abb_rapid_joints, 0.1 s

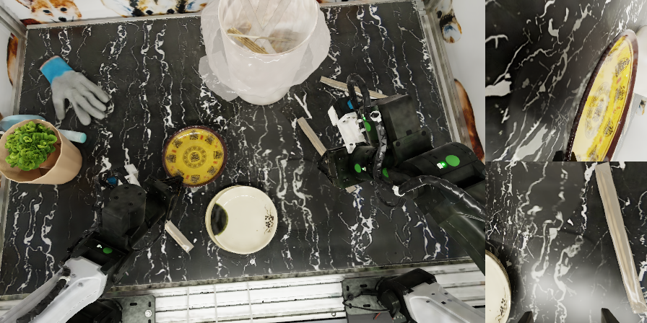R joints 17 74 60 -52 -12 8, 272 -181 153, 29 30 -91, 25 -94 -23, 44. L joints -28 76 16 22 6 -86, 274 141 55, 64 -45 -62, 51 -35 79, 4. Camera 136 0 746, 24 -1 -97, -7 -100 -1
T_ROB_R: MoveAbsJ [17.3,74.3,59.8,-51.8,-11.5,8.2], vmax, fine, tool0;
T_ROB_R: g_MoveTo 44.0;
T_ROB_L: MoveAbsJ [-27.5,76.0,16.3,21.9,5.6,-86.0], vmax, fine, tool0;
T_ROB_L: g_MoveTo 3.9;

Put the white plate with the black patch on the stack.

T_ROB_R: MoveAbsJ [14.1,78.6,67.5,-60.6,-8.4,-4.3], vmax, fine, tool0;
T_ROB_R: g_MoveTo 44.8;
T_ROB_L: MoveAbsJ [-29.8,67.3,20.0,9.1,4.9,-86.4], vmax, fine, tool0;
T_ROB_L: g_MoveTo 0.0;
